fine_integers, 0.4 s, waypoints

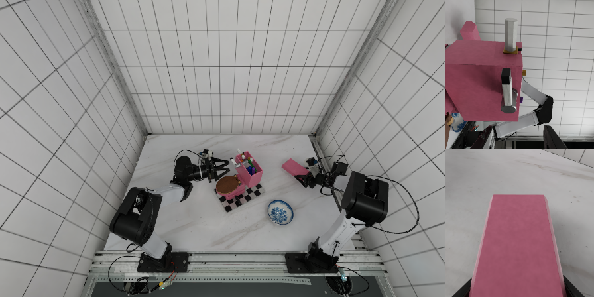R 405 -358 53, 64 57 -51, 66 -75 -1, 70. L 323 44 235, 23 -97 3, 4 4 100, 46. Camera -119 57 882, 64 1 -76, 0 -100 0
40526,-35770,5297,-22999,-8569,-13094,6986,32333,4386,23540,15260,2202,1427,4583

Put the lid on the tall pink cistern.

37033,-24444,19947,-23639,-7235,-13169,2850,32331,4384,23547,15255,2191,1435,4636
